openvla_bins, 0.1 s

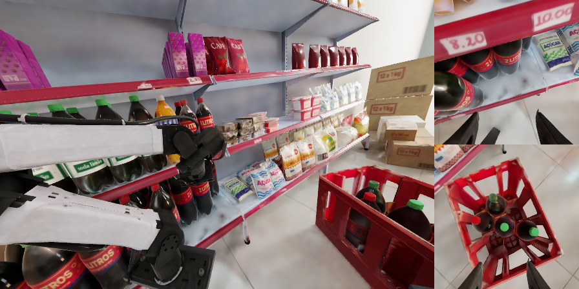R 645 18 316, 33 61 72, 93 -8 -36, 45. L -73 128 454, -7 49 87, 97 -17 17, 61. Camera 590, -18 -94 -30

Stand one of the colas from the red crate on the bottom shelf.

143 144 131 130 129 129 125 126 135 129 130 123 128 166
